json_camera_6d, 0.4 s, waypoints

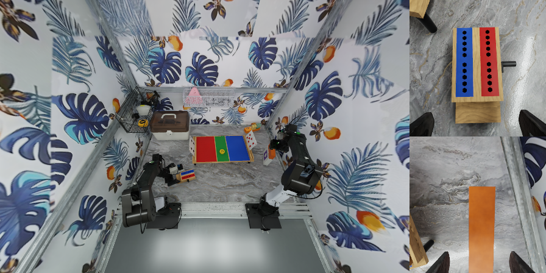R 501 86 868, 9 33 94, 96 21 -16, 61. L -190 272 841, 55 38 74, 29 75 -60, 89. Camera 899, 1 -63 -78
{"right": {"position": [0.501, 0.086, 0.868], "rotation": [0.252, -0.919, 0.303, 0.964, 0.210, -0.163], "gripper": 0.061}, "left": {"position": [-0.190, 0.272, 0.841], "rotation": [0.785, -0.544, -0.295, 0.291, 0.745, -0.600], "gripper": 0.089}}

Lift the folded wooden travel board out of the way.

{"right": {"position": [0.509, 0.092, 0.906], "rotation": [0.262, -0.926, 0.273, 0.960, 0.219, -0.175], "gripper": 0.062}, "left": {"position": [-0.182, 0.273, 0.862], "rotation": [0.783, -0.542, -0.304, 0.304, 0.760, -0.575], "gripper": 0.090}}
